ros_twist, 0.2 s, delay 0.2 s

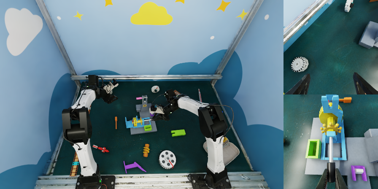R 363 -32 60, -13 69 -71, 99 14 -5, 15. L 510 252 138, 50 -49 -71, -78 -62 -12, 77. Camera -112 78 906, 63 -3 -78, -2 -100 2

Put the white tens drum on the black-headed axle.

right_twist: {linear: {x: 0.000, y: 0.000, z: 0.000}, angular: {x: 0.00, y: 0.00, z: 0.00}}
right_gripper: {position: 0.000}
left_twist: {linear: {x: 0.068, y: 0.068, z: -0.038}, angular: {x: -0.16, y: -0.08, z: 0.21}}
left_gripper: {position: 0.078}
